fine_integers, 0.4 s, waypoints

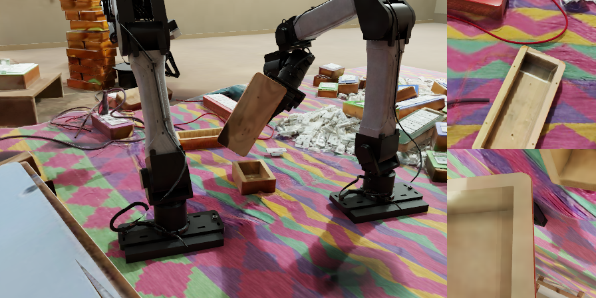R 166 -28 169, -46 65 -61, -43 -76 -48, 11. L 442 146 228, 22 -71 -67, -93 -37 9, 39. Camera -664 317 462, 89 -26 -38, -28 -96 0
16633,-2816,16933,-23365,3547,8028,1130,44248,14570,22804,20714,-13473,8520,3880

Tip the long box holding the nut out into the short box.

24096,-1159,15374,-22565,-3846,2104,0,44240,14570,22822,20713,-13482,8536,4026
